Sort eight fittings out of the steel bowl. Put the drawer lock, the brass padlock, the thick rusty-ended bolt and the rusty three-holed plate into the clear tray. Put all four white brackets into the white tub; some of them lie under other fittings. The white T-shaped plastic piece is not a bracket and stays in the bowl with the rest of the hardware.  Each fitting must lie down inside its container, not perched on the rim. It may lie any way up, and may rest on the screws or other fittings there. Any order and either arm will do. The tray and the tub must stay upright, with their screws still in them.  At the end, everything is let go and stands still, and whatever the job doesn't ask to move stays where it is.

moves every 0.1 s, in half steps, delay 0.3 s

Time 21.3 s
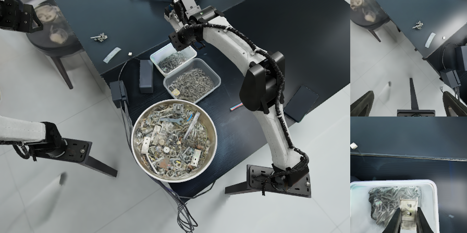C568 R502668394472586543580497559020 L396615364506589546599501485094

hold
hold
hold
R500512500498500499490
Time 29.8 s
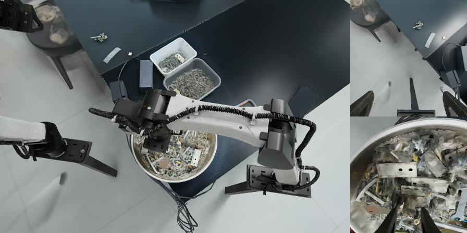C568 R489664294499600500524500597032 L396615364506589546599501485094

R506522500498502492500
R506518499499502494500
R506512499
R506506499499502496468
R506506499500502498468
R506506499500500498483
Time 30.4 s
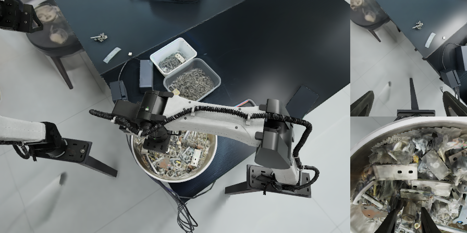C568 R489666294501600500524500597032 L396615364506589546599501485094

R506506499501500498483
R504504501501500498483
R504496501 L509504494498500500494
R504486501500500500490 L520508489498502500494
R504464501503500503490 L546522470494502500491
R504442499503500505490 L566532452490502500494
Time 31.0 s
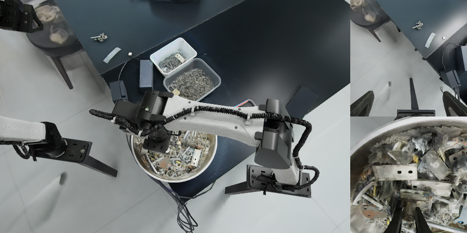C568 R489666294501600500525500597018 L396615364506589546599501485093

R512408516505506511490 L592540432488500501491
R517378533506512517490 L604542420486496501494
R544382576506526517490 L609550415484492500491
R571390612506540517490 L604554414482486502494
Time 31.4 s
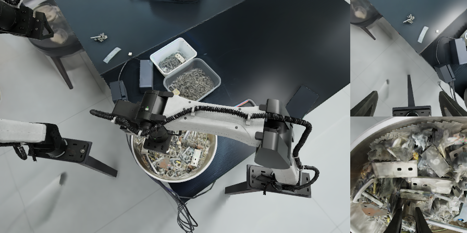C568 R490665294503600499525500597018 L406620360510591541598499479082

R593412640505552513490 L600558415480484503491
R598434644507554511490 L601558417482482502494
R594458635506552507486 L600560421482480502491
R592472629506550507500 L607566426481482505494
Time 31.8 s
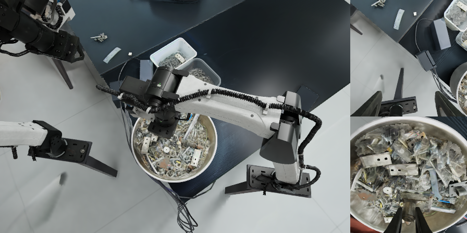C568 R496655305499600500538500592017 L429627346514594531595496470071

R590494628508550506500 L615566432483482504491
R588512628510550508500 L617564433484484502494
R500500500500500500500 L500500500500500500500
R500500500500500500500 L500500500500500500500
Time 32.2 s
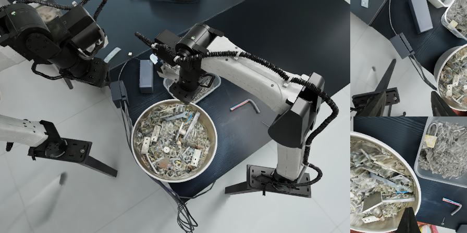C568 R511652329498600501564500577000 L449636330513597519595493468060

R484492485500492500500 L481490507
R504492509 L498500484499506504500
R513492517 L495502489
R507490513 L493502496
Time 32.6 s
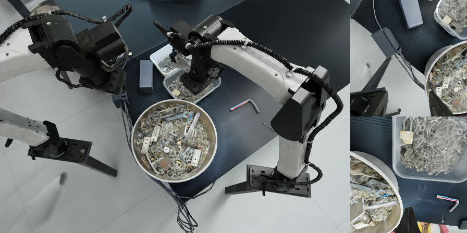C568 R516655333500600499571501571000 L457640327514598516595492470056

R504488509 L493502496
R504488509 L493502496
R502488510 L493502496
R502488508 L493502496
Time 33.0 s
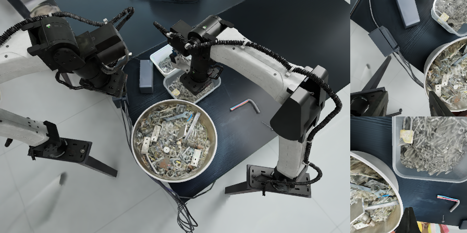C568 R518655334500600499572501569000 L457640326514598516595492468056

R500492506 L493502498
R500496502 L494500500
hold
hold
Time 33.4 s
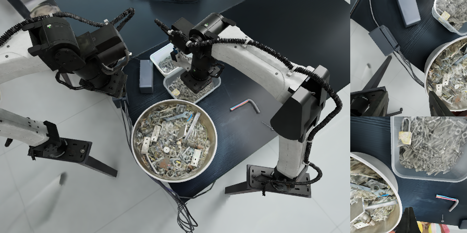C568 R518654335500600500573501569000 L457641326513598515595493468056

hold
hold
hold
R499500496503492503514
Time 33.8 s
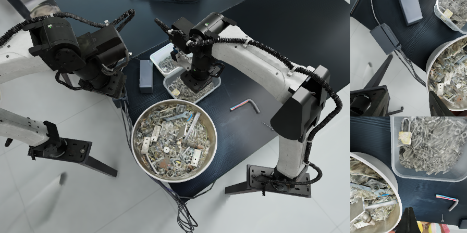C568 R518654335500600500573501569000 L456641326512598515595494468056

R498500490503482505507
R496500476507460511506
R493496465512438516500
R486484452521412526500
R473474443527392534500
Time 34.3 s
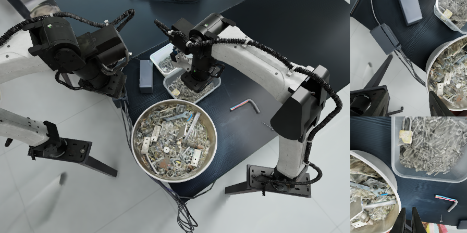C568 R519655335500600499570501572008 L456641326512598515595493468056

R463476435532378535506
R459480436536374536506
R458486438539372533507
R458488438543372532500
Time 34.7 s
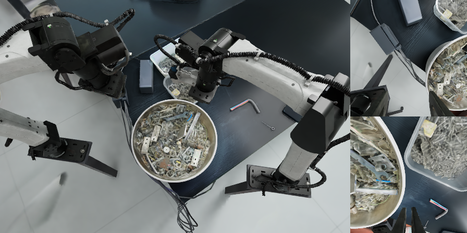C568 R521656327495600502537500593009 L456641326512598515595493468056

R456484441549372531506
R456482439553372530500
R457480443554380528505
R460482446554388526500
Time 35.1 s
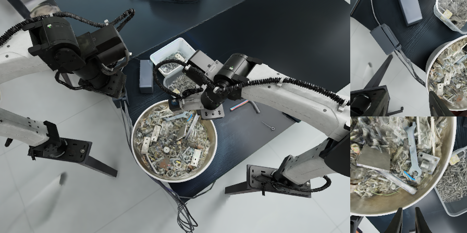C568 R520656315482598509477487596018 L456640326512598515595494468056

R462482456549408523500
R466484463544422520500
R469482477535444518500
R476484485529460516500
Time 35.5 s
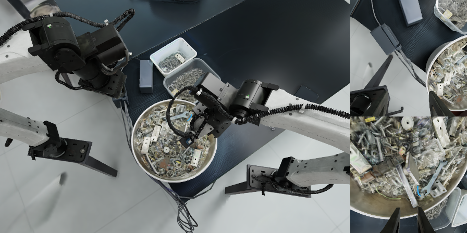C568 R518656305467593514431466564024 L456640326512598515595494468056

R480484495520476516500
R483486498514486513500
R486488501511492512500
R487488499509496512500
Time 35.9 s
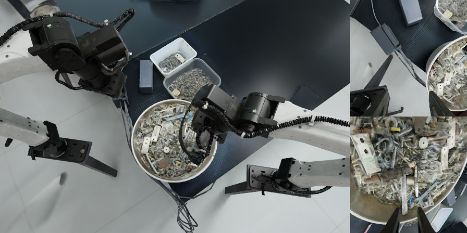C568 R515656301460590516418457537024 L456640326512598515595494468056

R487488499507496513500
R489490499507498511500
R490490500506498509500
R492492500504498507500
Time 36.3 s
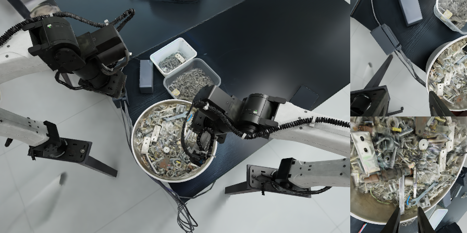C568 R515655301458589517417455532024 L456640326512598515595494468056

R496496501
hold
hold
hold
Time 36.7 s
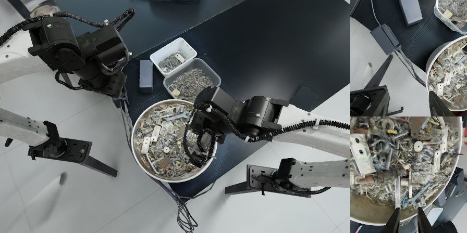C568 R514654301454587518418451530024 L456640326512598515595494468056

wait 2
R497510503
R491518504500502502500
R482534509
R472546511
R470544512
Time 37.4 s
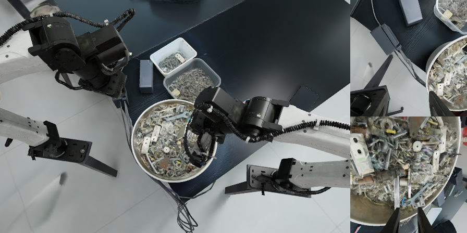C568 R513654301453587518419450530024 L456640326512598515595494468056

R472542511
R475532508
R477530508
R479530505
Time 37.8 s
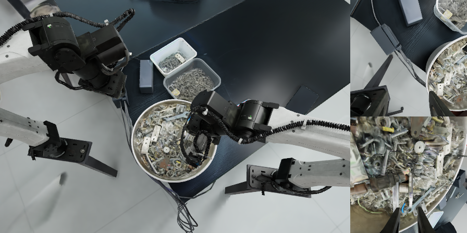C568 R511660302453586519419449530024 L456640326512598515595494468056

R483532504
R488524503
R492518502
R494516501
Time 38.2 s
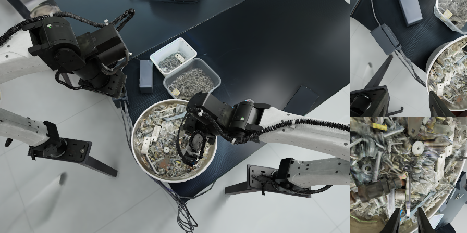C568 R508663303452585519420448529024 L456640326512598515595494468056

R496516501
R498516500
R498518500
R498514499
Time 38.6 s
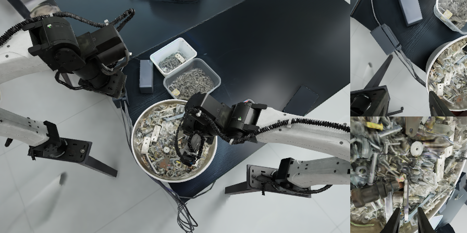C568 R507663303451585519420447529024 L456640326512598515595494468056

R500508500
R500502500498502500477
R500500500499502502477
R500500500498502500492
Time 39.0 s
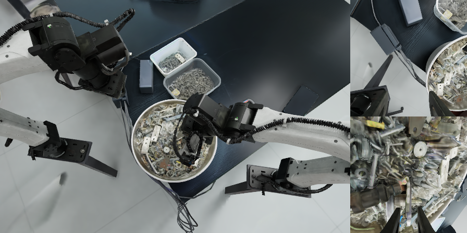C568 R507665303453586518419449529024 L456640326512598515595494468056

R500500500500500500495
R500500500500500500495
R500500500500500500495
R500492500
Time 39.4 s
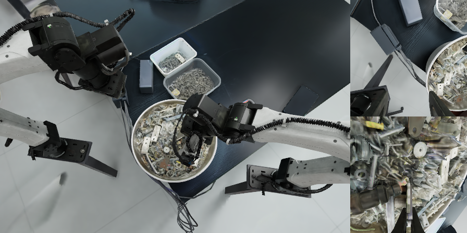C568 R507666303453586518419449530006 L456640326512598515595494468056

R500482500
R500462500
R500440500
R500410510493508504495
R502390518485516508495
R514398540465536515495
R523418552443550520495
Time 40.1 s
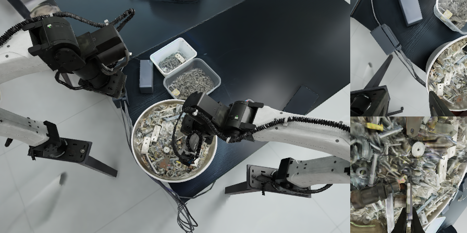C568 R507663303454587518419450531006 L456640326512598515595494468056

R529452559423562521495 L509504494500500498495
R522474554409566523495 L516508490
R514486548403566522495 L539520476496498499494
R509484545399566525495 L561532464492496500500
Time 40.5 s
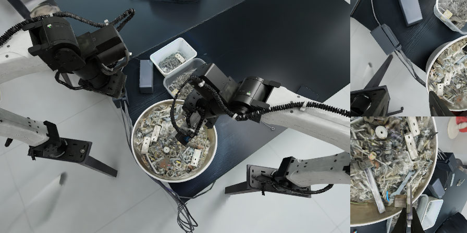C568 R509648316450585517436450558006 L456640326512598515595494468053

R505478546399566523495 L589546451487494499494
R506476548398568521495 L607552442484490496500
R505488546397566518495 L609548440484488494494
R507498544394566514495 L606544438482488492500
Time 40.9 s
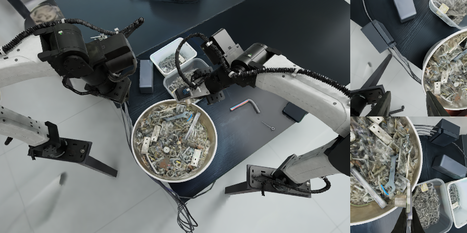C568 R513650330446584501470480593006 L463644321510599513594495466046

R507508535400558511495 L588536447482488492494
R506510532405554509495 L573532453482488492495
R503504520419544508495 L550524463484490494493
R501496512430536509495 L537518468486492495500
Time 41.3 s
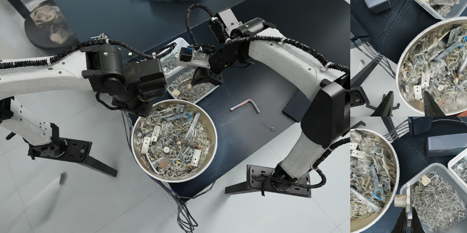C568 R515654344440579486507522597006 L479651313511599509594492467039

R499486502447524509495 L523512476489494497500
R497480495457518511495 L516510482489494499500
R495474489469510510495 L508510484492496500500
R494472485478506510495 L506510484492496502500
